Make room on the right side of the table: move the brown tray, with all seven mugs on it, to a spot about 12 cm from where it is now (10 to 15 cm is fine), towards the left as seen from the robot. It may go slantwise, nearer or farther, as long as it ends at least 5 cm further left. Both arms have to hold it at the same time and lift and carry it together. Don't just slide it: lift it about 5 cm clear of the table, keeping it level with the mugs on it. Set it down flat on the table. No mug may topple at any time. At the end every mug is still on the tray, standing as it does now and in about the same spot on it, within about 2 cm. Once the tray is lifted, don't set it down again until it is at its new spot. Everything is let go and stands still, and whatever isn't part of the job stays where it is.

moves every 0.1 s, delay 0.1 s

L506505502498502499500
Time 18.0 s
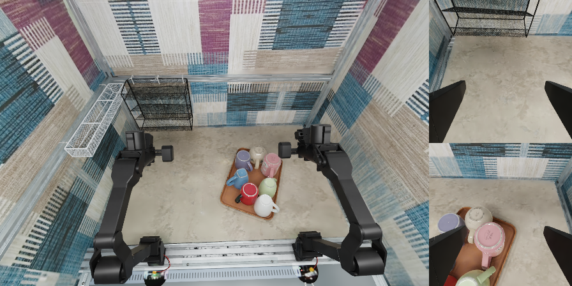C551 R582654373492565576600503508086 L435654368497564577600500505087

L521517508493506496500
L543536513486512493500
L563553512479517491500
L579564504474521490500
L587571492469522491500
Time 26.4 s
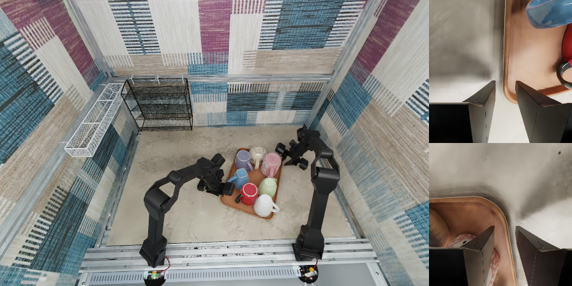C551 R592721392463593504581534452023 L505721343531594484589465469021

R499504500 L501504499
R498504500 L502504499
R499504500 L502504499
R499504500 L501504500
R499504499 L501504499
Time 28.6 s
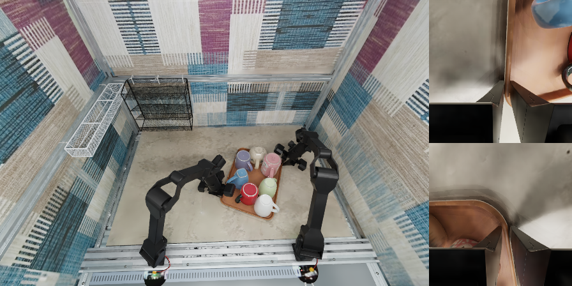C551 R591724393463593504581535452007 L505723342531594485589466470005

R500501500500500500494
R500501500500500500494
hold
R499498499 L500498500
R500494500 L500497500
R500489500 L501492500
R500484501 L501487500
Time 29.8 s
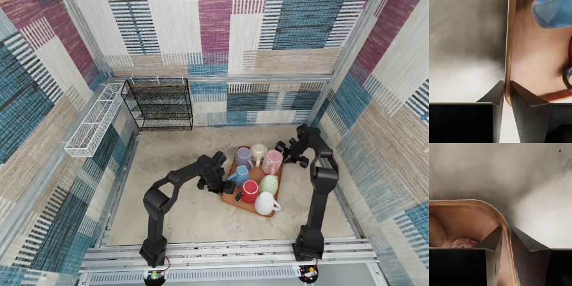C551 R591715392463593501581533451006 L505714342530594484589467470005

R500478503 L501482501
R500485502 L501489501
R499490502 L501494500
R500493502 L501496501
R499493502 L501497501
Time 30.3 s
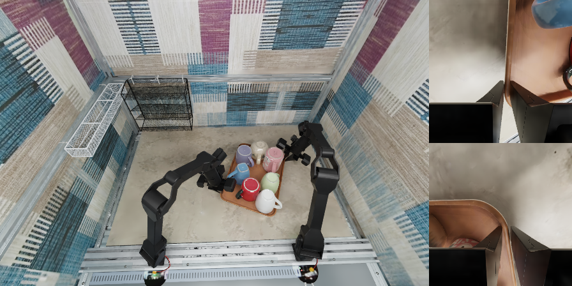C551 R591712392463593501581533451006 L505711342530594484589467470005

R500493502 L501496501
R499493502 L501496501
R499495502 L501497501
R499497502
hold
hold
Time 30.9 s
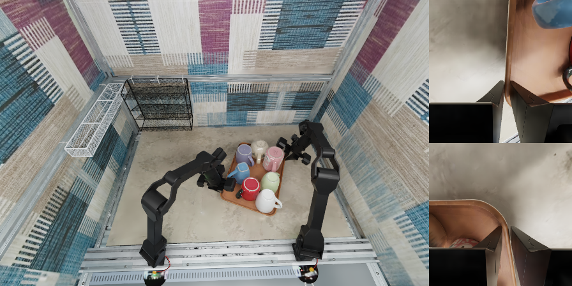C551 R591710393463593503581533452006 L505710343530594484589467470005

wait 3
R498500500 L498500500
R496500501 L496500501
R493500501 L493501502
R491500502 L491500502
R490500502 L490500502
R491499502 L491501502
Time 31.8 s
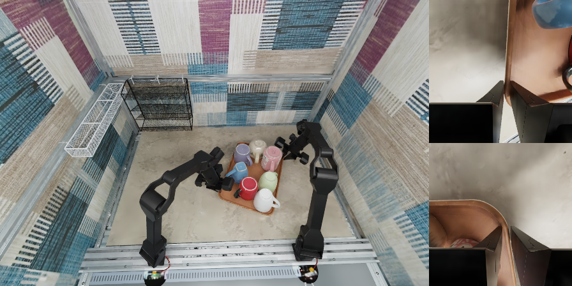C551 R588710393463593503581533452006 L502710344530594484589466470005

R491499502 L491501502
R490500502 L490500502
R490500502 L490500503
R490500502 L491501502
R491500502 L491501502
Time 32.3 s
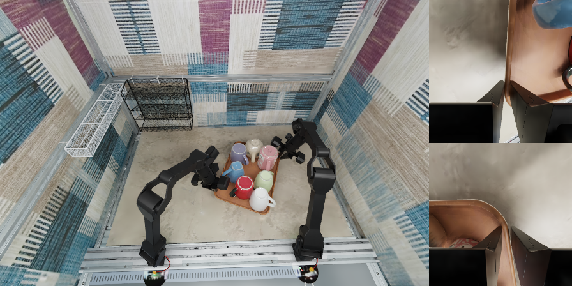C551 R583710394464593503581533452006 L497710345530594484589466470005

R491500503 L490501502
R490500503 L490500502
R491499502 L491500502
R491500502 L491500501
R490501502 L490500502
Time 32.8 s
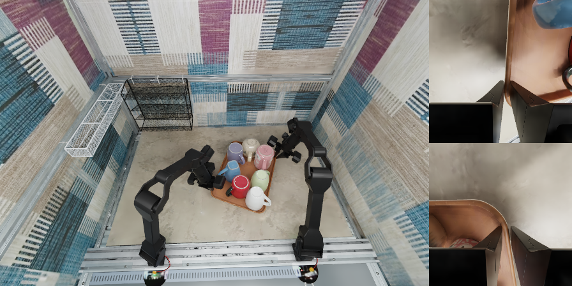C551 R579710396464593503581533452006 L493710346531594484589466470005

R490500503 L490501502
R491500502 L491501502
R491500502 L491501502
R491500502 L491500501
R490499503 L490500502
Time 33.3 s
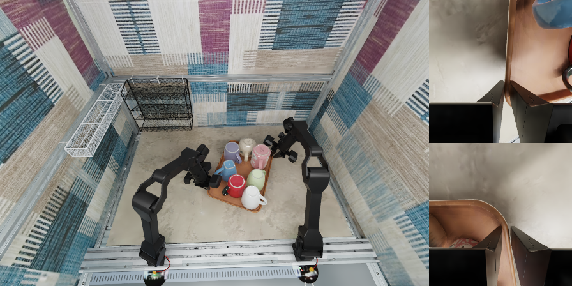C551 R574710397464593503581533452006 L488710347531594484589466470005

R491500503 L490501502
R491501502 L491501501
R490500502 L491500501
R490500502 L490500502
R491499503 L491501502
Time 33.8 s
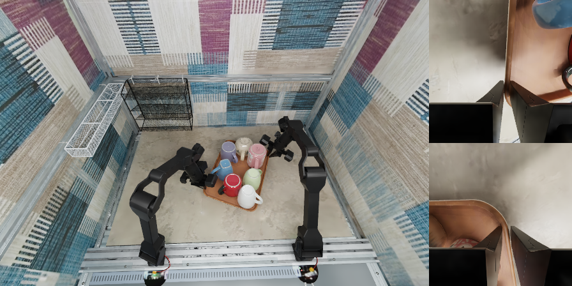C551 R569710398464593503581533452006 L483710348531594484589465470005

R491501502 L491502502
R491502502 L491503502
R491502502 L490503501
R491502502 L491503501
R492504502 L493506501
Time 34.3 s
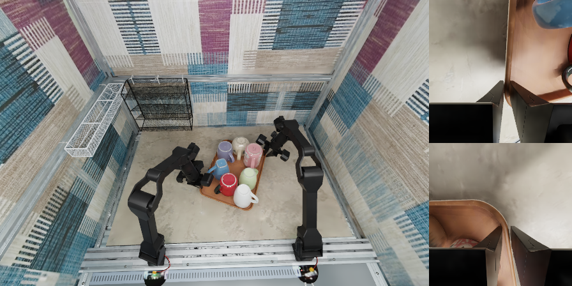C551 R565711399464593503581533452006 L479711349531594484589465470005

R494506502 L494507501
R494508502 L494508501
R494508501 L494508501
R496508501 L496509500
R498509500 L498510500
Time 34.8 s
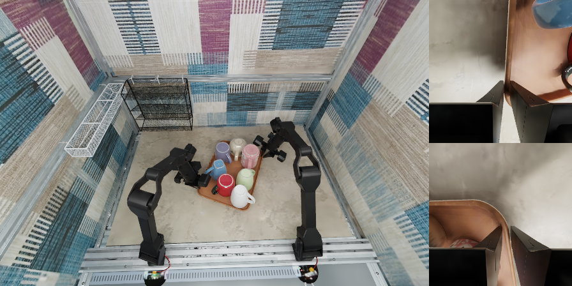C551 R562714399464593503581533452006 L476714350532594484589465470005

R499510500 L499511500
R499510500 L499510500
R499509500 L499510499
R500509500 L499509499
R500510499 L500509499
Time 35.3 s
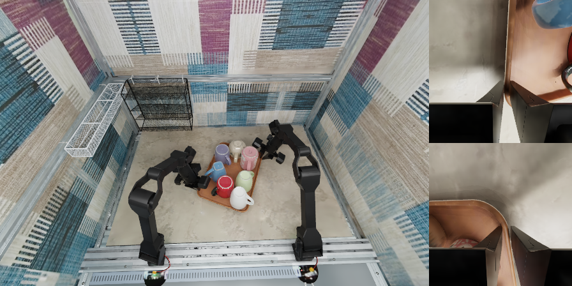C551 R562719399464593503581533452006 L476718349532594484589465470005

R500508500 L500508499
R500508500 L500507499
R500506500 L499505500
R500505500 L499505499
R500505500 L500506499
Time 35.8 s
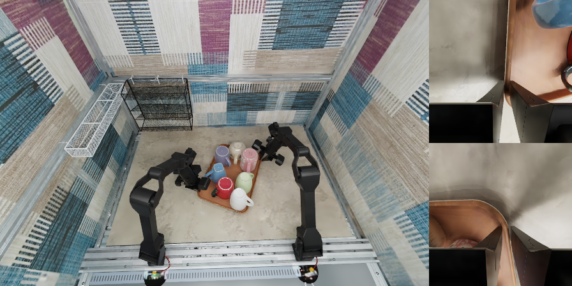C551 R562722399464593503581533452006 L476721350532594484589465470005

R500504500 L500504499
R500503500 L500503499
R500503500 L499504499
R500503500 L499504499
R500503500 L500504499
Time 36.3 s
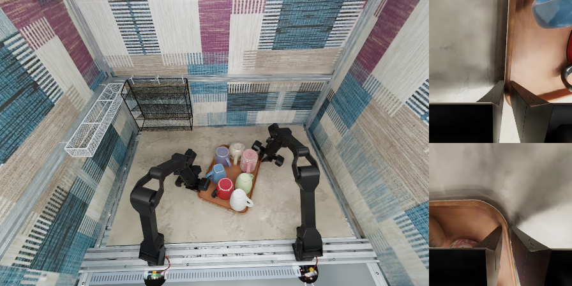C551 R562724399464593503581533452006 L476723350532594484589465470005

R500504500 L500505499
R500505500 L500506499
R499506500 L499506498
R500508499 L499507498
R500508499 L500509498
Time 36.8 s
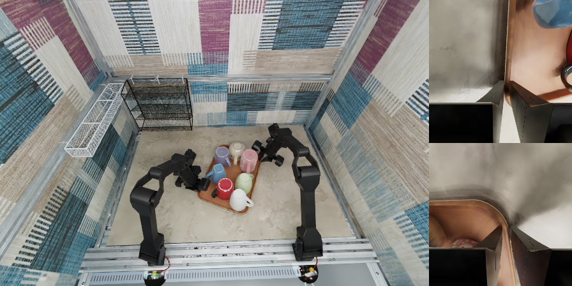C551 R562724399464593504581534452006 L476723350533593485588464470005

R500500500500500500494 L500500500500500500496
R500500500 L500500500
R500502500 L500502500
R500503500 L500503500
R501502499500500500514 L499502500500500500514
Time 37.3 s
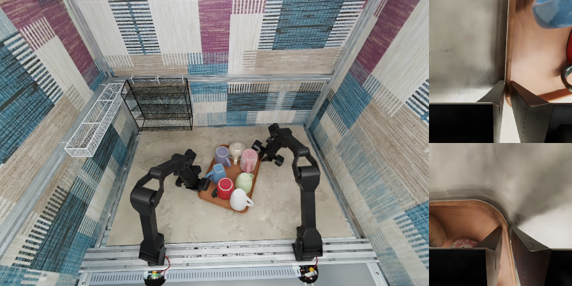C551 R562724400464593505581534452006 L476723350533593485588464470004

R501501499 L499500500500500500506
R502498498499500500511 L498498500500500500513
R503498498499500499495 L496497499
R506493498499500499510 L494492499499500501519
R507487497499500499513 L492487501499500501508
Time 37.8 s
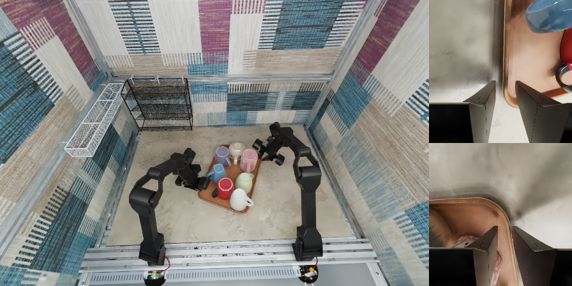C551 R562720400463593506580536452024 L476720351534593487588463469022

R511480496499500499529 L489479502499500501530
R513475496499500499522 L486474502499500501521
R513476497499500499540 L487475501499500501540
R511480497499500500525 L489478502499500501525
R507491498499500500516 L493490500499500501516
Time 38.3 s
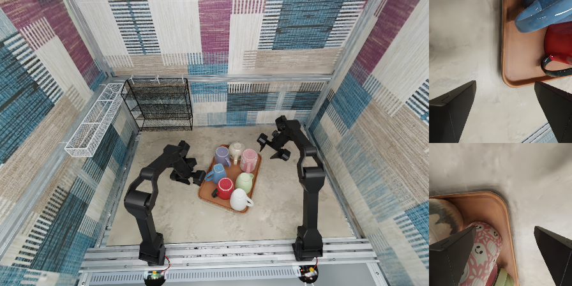C551 R567707400463592506580536452083 L471707353535593486588463470084

R503500499 L496499499
R502505499 L498504499
R501505498 L498504499
R501505499 L498504499
R501504499 L499504498
